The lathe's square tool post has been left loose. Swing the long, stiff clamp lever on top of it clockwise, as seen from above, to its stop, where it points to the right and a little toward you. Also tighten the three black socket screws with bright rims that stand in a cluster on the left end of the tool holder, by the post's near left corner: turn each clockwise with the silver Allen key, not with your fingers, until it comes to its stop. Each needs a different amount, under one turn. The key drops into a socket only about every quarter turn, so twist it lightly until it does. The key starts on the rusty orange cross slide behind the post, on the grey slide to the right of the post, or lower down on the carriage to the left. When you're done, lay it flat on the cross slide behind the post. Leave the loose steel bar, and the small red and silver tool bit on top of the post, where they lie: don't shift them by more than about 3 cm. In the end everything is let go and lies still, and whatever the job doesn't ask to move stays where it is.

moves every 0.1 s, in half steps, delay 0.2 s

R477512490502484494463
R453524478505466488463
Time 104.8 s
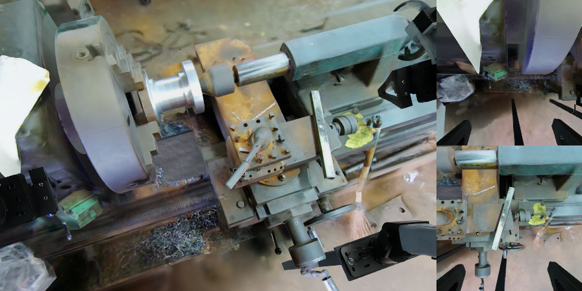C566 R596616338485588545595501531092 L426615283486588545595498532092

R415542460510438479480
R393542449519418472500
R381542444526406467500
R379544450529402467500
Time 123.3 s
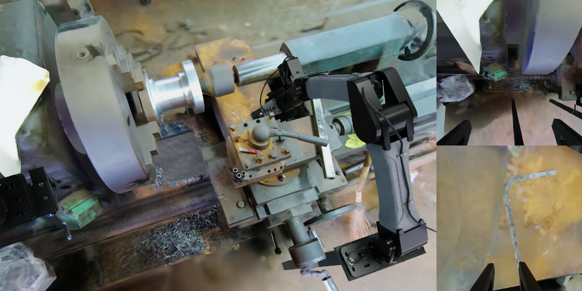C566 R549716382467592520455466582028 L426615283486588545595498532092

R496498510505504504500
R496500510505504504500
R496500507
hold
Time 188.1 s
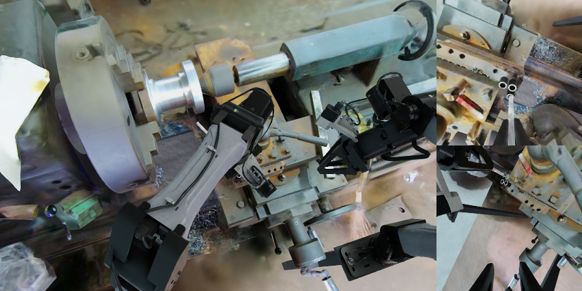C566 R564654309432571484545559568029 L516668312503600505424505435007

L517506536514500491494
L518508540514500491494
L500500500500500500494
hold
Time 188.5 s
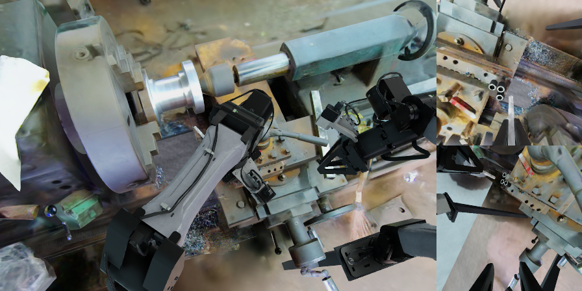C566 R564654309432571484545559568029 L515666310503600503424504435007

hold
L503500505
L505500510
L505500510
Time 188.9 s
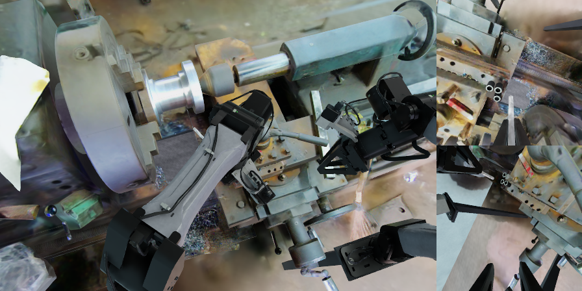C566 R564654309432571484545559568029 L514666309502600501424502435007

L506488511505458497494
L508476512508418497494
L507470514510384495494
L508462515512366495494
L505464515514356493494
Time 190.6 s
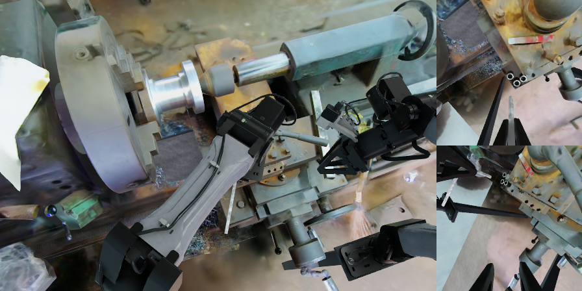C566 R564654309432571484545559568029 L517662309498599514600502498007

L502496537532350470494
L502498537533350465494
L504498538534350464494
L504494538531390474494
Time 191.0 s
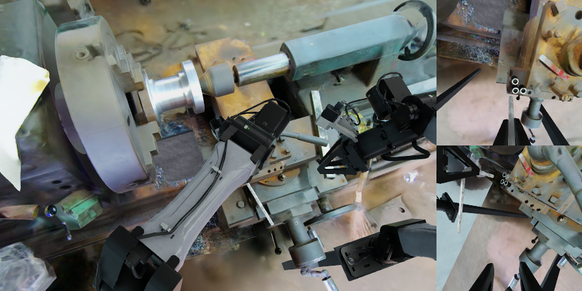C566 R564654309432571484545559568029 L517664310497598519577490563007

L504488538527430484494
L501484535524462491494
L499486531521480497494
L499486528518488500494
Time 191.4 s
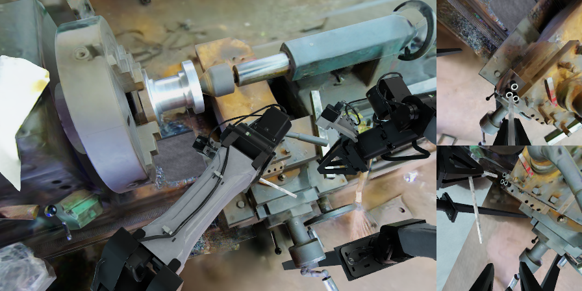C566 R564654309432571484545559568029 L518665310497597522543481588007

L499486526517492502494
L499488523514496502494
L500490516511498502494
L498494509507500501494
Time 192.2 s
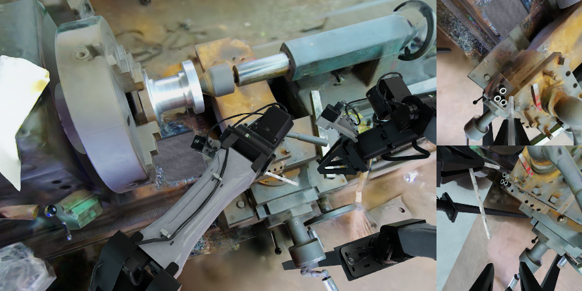C566 R564654309432571484545559568029 L518663314495595531536473589007

hold
L500512497
L498528493496502502494
L497534492495502503494
L500522494
L503510500
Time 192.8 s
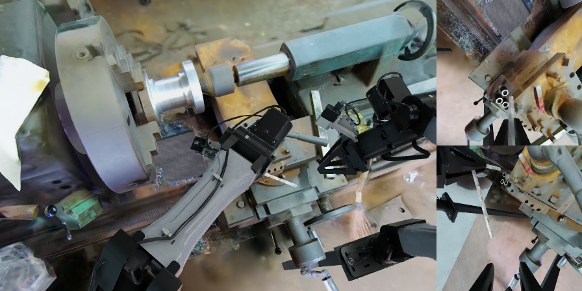C566 R564654309432571484545559568029 L517665313495595530537474589007

L504508501
L503508500
L501508498
L503508497
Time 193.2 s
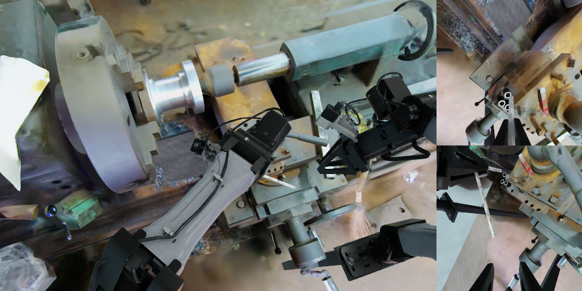C566 R564654309432571484545559568029 L517666313494595530537474589007

L503508497
L501508498
L501506498
L501506498
L501506498
L501506498
L501506498
L501506498
L500506497
L500506497
L498510499
L498512499
L498516499
L498518499
L500518500
L500518500
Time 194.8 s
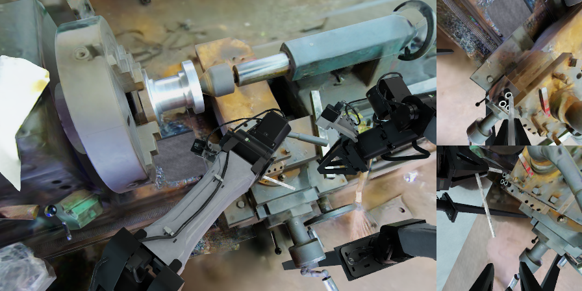C566 R564654309432571484545559568029 L517667313494595529538475589007

L502514501
L502514501
L503512503
L502512501
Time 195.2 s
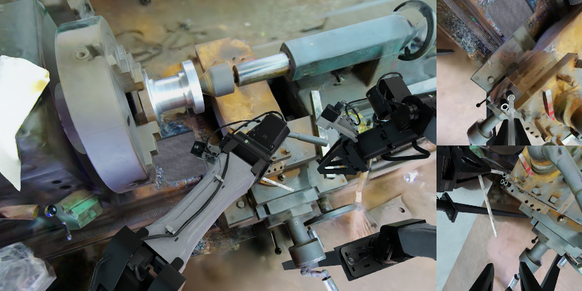C566 R564654309432571484545559568029 L516669313494595529538475589007

L502512501
L500510500
L500508500
L500508500
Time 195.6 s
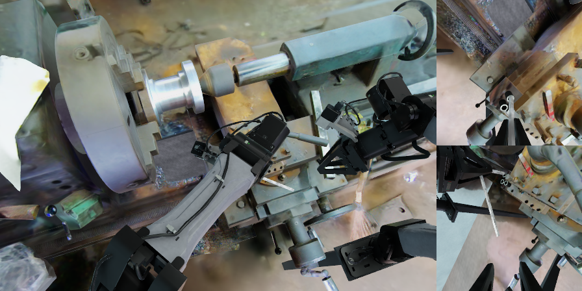C566 R564654309432571484545559568029 L517669313494595530538475589007

L500508500
L501508498
L500508500
L500508500
L500508500
L500508500
L500508500
L500508500
L500508500
L500512497497500500494
L498514496494500500494
L498518493493500502494
L498522490493500502494
L498524487492508503494
L496526483490514505494
L496526480489526506494
L496526480489534506494
L494524479488542508494
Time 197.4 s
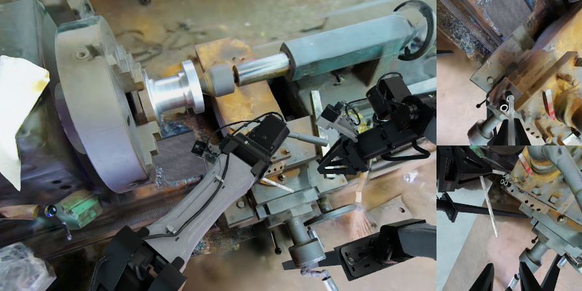C566 R564654309432571484545559568029 L517669313495595530542475587007

L491524476488546508494
L490522478488554511494
L500500500500500500494
L500500500500500500494
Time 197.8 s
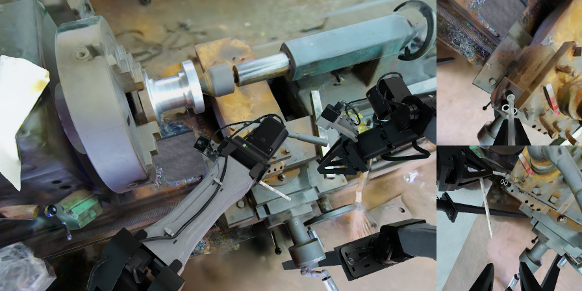C566 R564654309432571484545559568029 L517670313496595531552476582007

L502498501500490497494
L500498500498492499494
L500498500498492499494
L494506489495512503494
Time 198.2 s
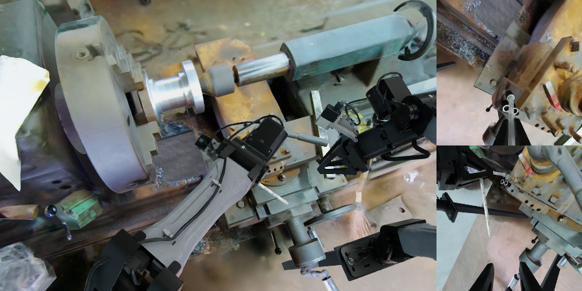C566 R564654309432571484545559568029 L517670313497595532557476578007

L490514478491534508494
L489514479491554511494
L487512481489566512494
L489508482489572512494
L492506479489576512494
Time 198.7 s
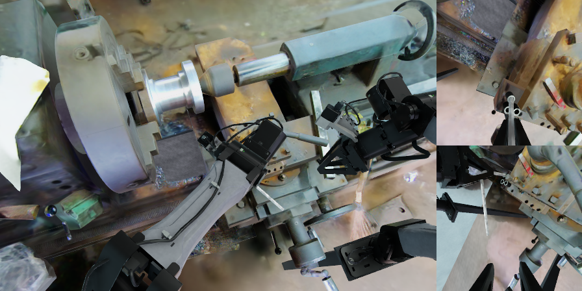C566 R564654309432571484545559568029 L517671313498594533569477569007

L492506479491580513494
L490506481492582515494
L489506482494584516494
L489506482497584516494
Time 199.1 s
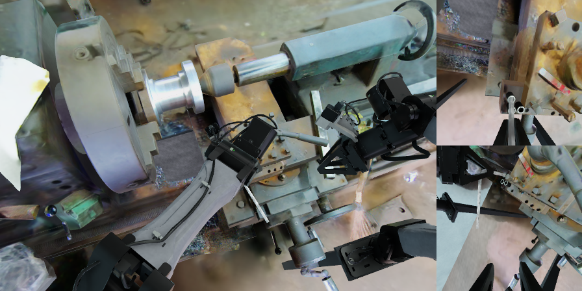C566 R564654309432571484545559568029 L516671313506595531589481540007

L489506482498586517494
L489508482500586518494
L487508481500576518494
L487508478498566517493
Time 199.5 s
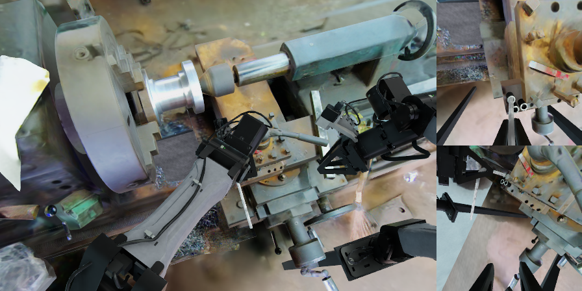C566 R564654309432571484545559568029 L516671313512595529597483516008

L487508478498554517492
L487508478498550517492
L487508478498548517492
L489508479498546517492
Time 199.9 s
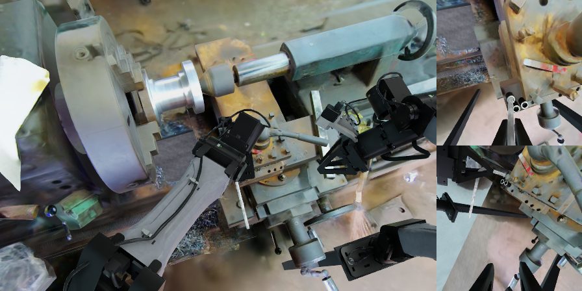C566 R564654309432571484545559568029 L515671313514595528598483508009

L487508478498544517492
L489508479500542516492
L489508479498542514492
L489508479498542514492
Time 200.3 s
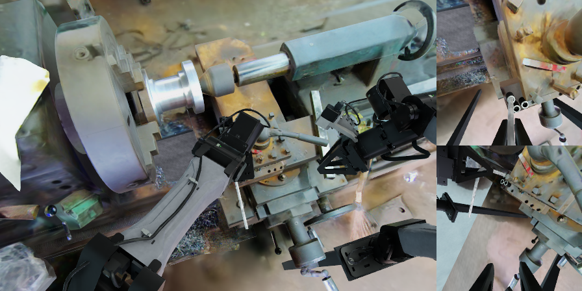C566 R564654309432571484545559568029 L515671313514595527599484505009

L489508479498540514492
L487508478498540514492
L489508479498540514492
L495500493487512512492
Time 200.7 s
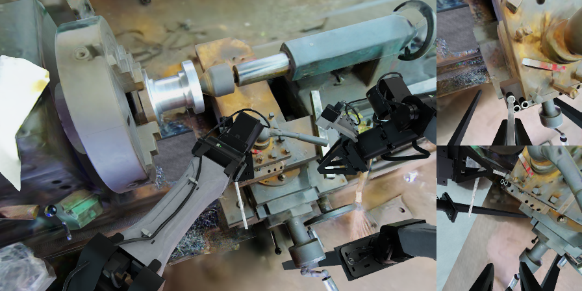C566 R564654309432571484545559568029 L515671313514595527599484505009

L502494507475486507492
L504492511470472503492
L502492507473460498492
L502490504481468497493
L500488506483478498493
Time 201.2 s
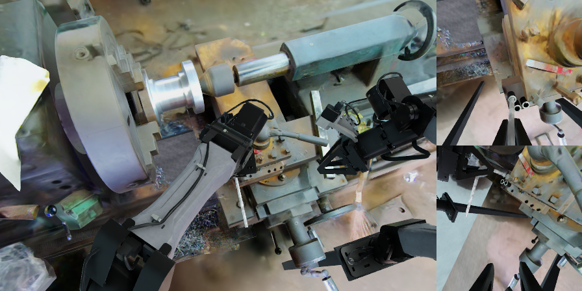C566 R564654309432571484545559568029 L516671314509598518599488512008

L499480504483486501494
L500472503484490500494
L500464500489490498494
L500456500494492495494
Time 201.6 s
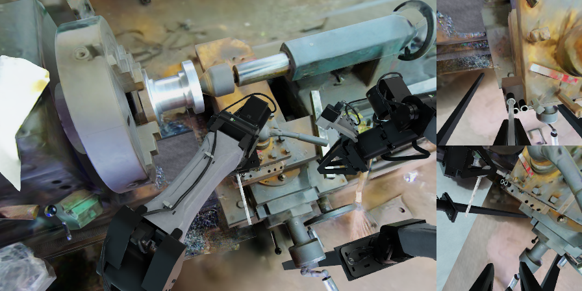C566 R564654309432571484545559568029 L516672315506599511598492520007

L502456501498492493494
L502460501498492493494
L502466501500492494494
L502468501500492494494
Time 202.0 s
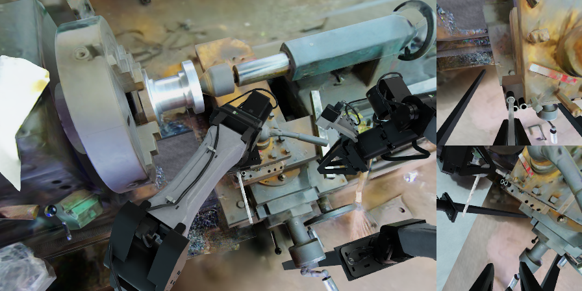C566 R564654309432571484545559568029 L516671315505600508598493521007

L500470503500492494494
L500470503500492494494
L502474501500494494494
L502482501501496496494
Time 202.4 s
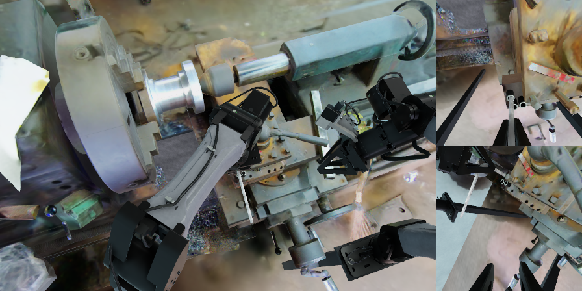C566 R564654309432571484545559568029 L516669315506600507597493522007

L495492496
L493494496
L493494496
L496494499
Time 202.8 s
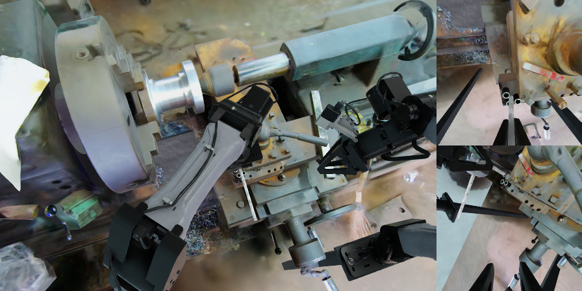C566 R564654309432571484545559568029 L517667316508599507597491524007

L498494499
L498494499
L498494499
L498494499
L498494499
L498494499
L498494499
L498496499
hold
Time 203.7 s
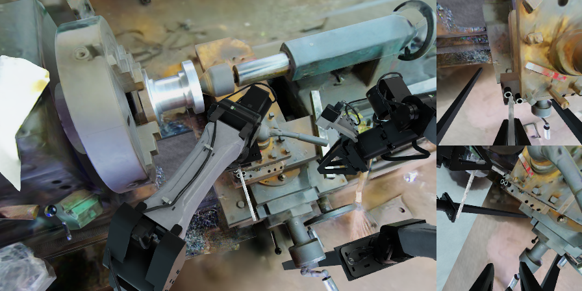C566 R564654309432571484545559568029 L517667316508599507597491524007

hold
hold
hold
hold
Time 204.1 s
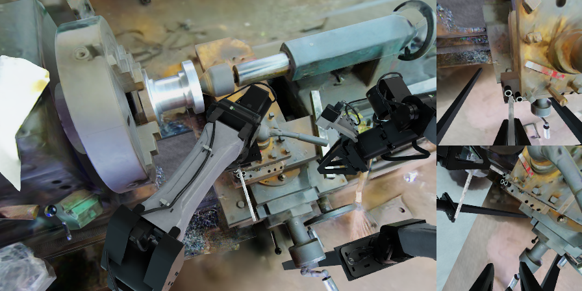C566 R564654309432571484545559568029 L517666315508599508597490524007

hold
L504488498502476501494
L508476494506454502494
L509468489509436502494
L506460490513426503494
L509464487516422503494
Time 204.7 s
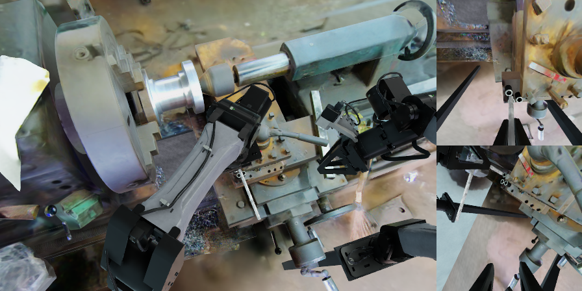C566 R564654309432571484545559568029 L517666315507599509592490539007

L503474487516418503494
L499494489517416502494
L499506492518414500494
L503512497524414497494
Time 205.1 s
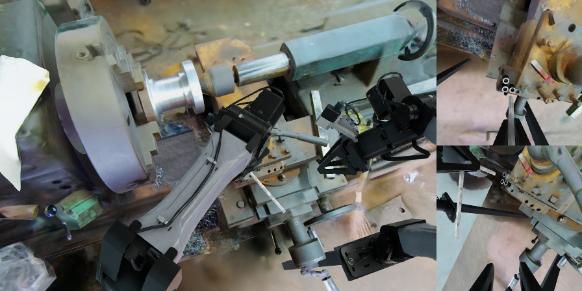C566 R564654309432571484545559568029 L519661312504599515575487565007

L509508505531414492494
L509500514528438492494
L509492524524460494494
L506488527518478497494
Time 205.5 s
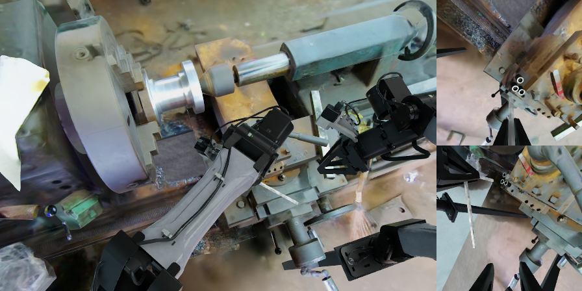C566 R564654309432571484545559568029 L518664307497598519546484587007

L503492524516486500494
L504492520513492503494
L503492518511494502494
L504494514509498502494
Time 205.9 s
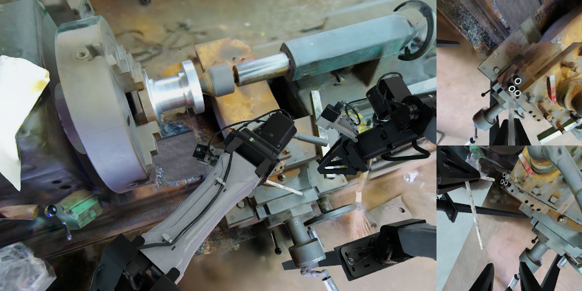C566 R564654309432571484545559568029 L519664308496597523534479592007

L506496511507500501494
L505496507
L505498504
hold
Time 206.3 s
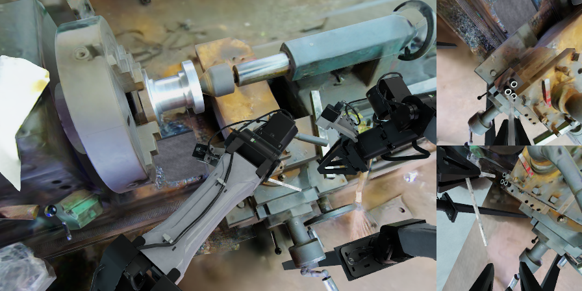C566 R564654309432571484545559568029 L519663309495596527533476591007

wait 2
L503508500
L503524500502506501494
L501534498502510501494
L498534496500508503494
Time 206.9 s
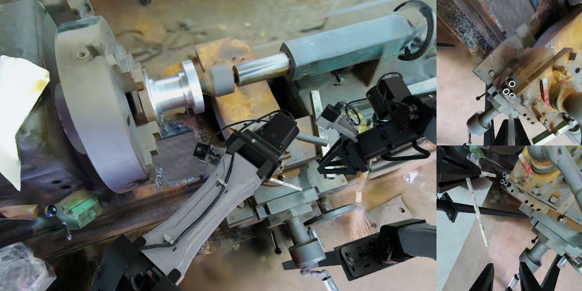C566 R564654309432571484545559568029 L519663310495596528533475591007

L497522495499508504494
L500508497500506503494
L497508495499506502494
L495508493497506503494
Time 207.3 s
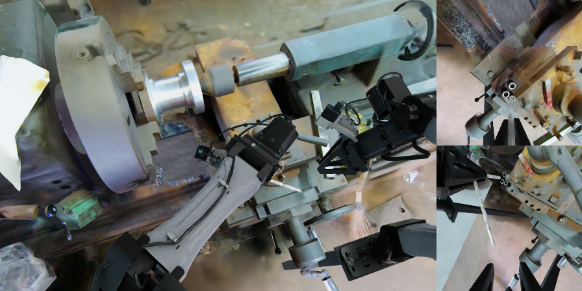C566 R564654309432571484545559568029 L520666310495595529534474590007

L495508493497506503494
L494508492497504503494
L495506493
L497502497
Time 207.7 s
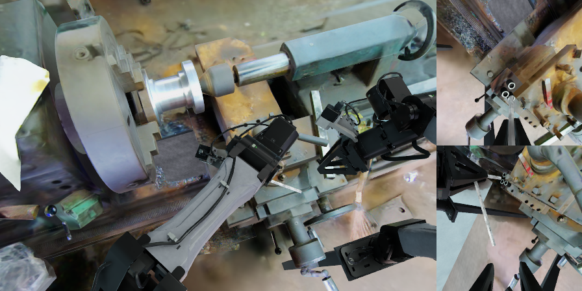C566 R564654309432571484545559568029 L520667310495596529536474590007

hold
L500496500
L500496500
hold
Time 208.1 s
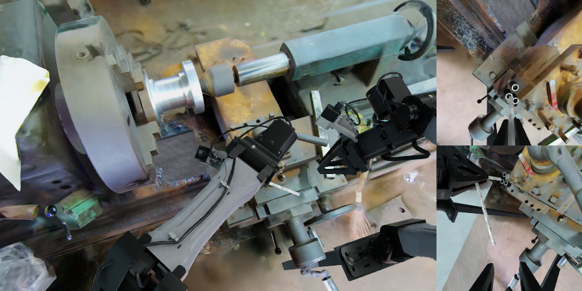C566 R564654309432571484545559568029 L519668310495596529537475590007

hold
hold
hold
hold
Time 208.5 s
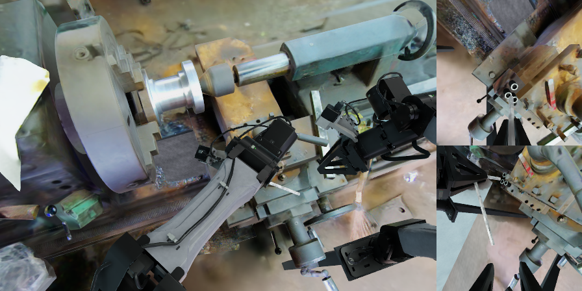C566 R564654309432571484545559568029 L519667310495596529537475590007

L501502498
L501502496
L501506496
L501510496
L501510498
L503508500
L504508501
L504508501
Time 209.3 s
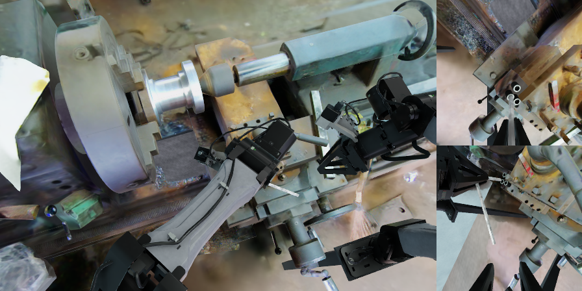C566 R564654309432571484545559568029 L519669309495596529537475590007

L503508500
L503510500
L503508497
L503506497
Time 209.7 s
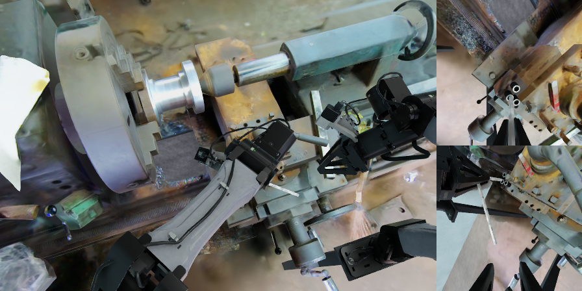C566 R564654309432571484545559568029 L519669309495596529537475590007

L501506498
L501506498
L501506498
L503506500
L501506498
L501504498
L501504498
L501504498
L501504498
L501504498
L501504498
L500508497496500502494
L497514495493500502494
L497516495493500502494
L497520492492500503494
L496522489490508505494
L499522486490516505494
L498522485489526506494
L497524482488536508494
